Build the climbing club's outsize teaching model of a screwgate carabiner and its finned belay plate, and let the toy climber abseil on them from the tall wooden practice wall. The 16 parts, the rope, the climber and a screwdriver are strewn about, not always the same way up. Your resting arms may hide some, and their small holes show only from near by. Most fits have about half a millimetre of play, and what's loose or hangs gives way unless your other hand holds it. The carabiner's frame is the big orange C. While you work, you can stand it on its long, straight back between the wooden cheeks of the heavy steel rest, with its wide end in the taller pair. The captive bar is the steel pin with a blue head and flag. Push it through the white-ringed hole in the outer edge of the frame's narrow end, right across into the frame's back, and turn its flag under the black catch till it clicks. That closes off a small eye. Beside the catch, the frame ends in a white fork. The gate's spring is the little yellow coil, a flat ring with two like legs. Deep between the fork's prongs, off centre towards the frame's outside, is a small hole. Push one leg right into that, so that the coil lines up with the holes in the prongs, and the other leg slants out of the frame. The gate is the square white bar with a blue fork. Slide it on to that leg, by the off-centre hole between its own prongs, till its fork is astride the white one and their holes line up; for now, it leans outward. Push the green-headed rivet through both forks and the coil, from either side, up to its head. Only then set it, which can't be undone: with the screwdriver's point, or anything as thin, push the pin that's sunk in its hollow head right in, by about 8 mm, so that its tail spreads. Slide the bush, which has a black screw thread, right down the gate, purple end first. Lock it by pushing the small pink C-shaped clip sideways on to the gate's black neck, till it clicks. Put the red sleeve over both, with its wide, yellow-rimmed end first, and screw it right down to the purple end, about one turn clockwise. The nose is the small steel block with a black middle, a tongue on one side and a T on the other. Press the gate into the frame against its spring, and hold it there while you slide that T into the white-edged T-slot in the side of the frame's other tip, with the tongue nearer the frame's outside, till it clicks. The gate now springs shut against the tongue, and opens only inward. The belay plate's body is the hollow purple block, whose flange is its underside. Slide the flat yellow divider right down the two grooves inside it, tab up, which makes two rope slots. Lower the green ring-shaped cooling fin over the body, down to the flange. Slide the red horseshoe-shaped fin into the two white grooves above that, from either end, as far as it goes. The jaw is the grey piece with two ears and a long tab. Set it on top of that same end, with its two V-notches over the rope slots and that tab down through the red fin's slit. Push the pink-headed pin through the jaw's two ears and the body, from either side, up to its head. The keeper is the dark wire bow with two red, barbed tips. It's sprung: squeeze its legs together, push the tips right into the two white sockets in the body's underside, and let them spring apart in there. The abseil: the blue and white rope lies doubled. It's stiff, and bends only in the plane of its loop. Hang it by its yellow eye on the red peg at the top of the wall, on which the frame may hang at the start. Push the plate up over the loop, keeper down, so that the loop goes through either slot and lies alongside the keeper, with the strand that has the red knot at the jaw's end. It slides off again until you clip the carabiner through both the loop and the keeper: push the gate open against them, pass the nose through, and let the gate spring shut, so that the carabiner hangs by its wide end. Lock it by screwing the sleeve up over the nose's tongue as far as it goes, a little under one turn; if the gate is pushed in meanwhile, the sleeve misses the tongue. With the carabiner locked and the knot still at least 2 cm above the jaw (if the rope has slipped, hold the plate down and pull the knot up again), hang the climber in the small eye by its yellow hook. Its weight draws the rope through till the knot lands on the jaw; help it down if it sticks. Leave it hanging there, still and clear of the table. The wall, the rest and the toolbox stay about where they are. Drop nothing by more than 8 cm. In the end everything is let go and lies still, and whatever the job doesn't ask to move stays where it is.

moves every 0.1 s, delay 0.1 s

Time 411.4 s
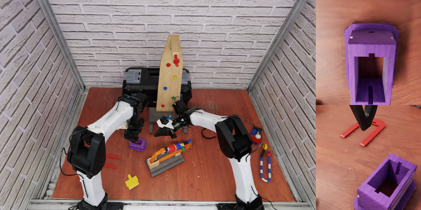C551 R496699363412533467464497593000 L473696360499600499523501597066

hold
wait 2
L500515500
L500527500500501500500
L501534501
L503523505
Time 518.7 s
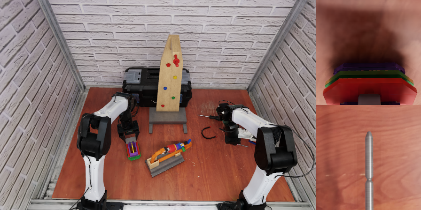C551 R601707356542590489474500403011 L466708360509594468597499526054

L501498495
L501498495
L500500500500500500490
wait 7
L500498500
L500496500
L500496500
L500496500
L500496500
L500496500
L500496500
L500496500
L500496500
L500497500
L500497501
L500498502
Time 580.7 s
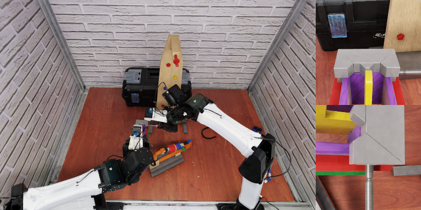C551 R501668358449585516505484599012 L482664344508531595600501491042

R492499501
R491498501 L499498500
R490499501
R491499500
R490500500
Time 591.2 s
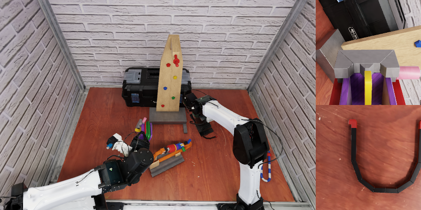C551 R561703378531594517533506406088 L482663344508531595541412526042

R527496493496503488500
R525496492496502489500 L502499500
R519497492496501490500 L502499500
R512497493497500493500 L502499500
R507497495498500495500 L502499500
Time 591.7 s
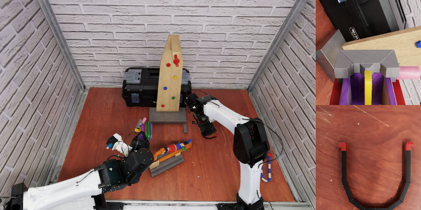C551 R567703377538591515531502405088 L482663344507531595541412526042

R503498497 L502499500
L502499500
L502499500
R498500501
R498500502
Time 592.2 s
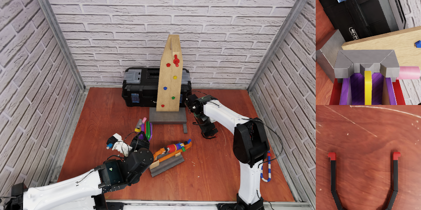C551 R569702376542590513531499405088 L482663344507531595540412526042

R498500502
R498500502
R498499502
R498499502
R499499502
hold
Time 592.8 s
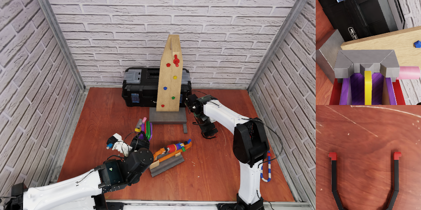C551 R569702376542590513531500405088 L482663344508531595540412525042

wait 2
R504514504
R508525507
R511533508
R510528504
R508524504
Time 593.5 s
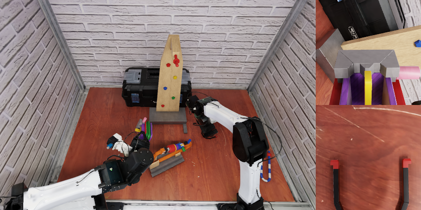C551 R571708378542590513529501404088 L483663344508531595540412525042

R506519504500497501500
R507519502499497501500
R508519501
R507517500
R505516499
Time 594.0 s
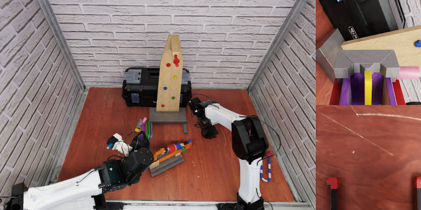C551 R573714380541590515530502405088 L483663344508531595540412525042

R504515498
R504515497
R505516497
R504514496
R503510496
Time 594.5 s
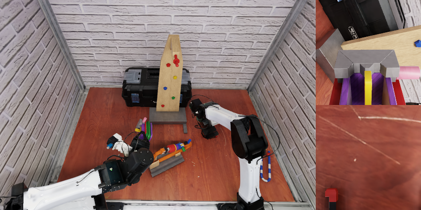C551 R575717381541590515530502405088 L483663344508531595540412525042

R502508495
R501507495
R501507494
R502506494
R502505495
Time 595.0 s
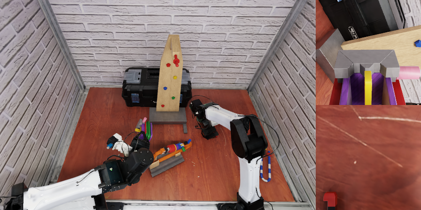C551 R575718381541590515531502405088 L483663344508531595540412525042

R501503497
hold
hold
R500500500500500500492
R500500500501500500492
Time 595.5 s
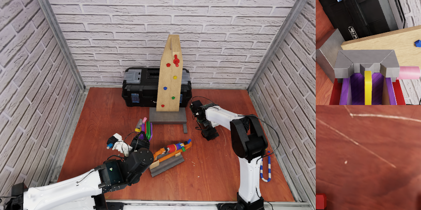C551 R575719380540590514532500405087 L483663344508531595540412525042

R500500500500500500484
R500500500500500500484
R500498501501500500484
R500498501501500500484
R500498501501500500484
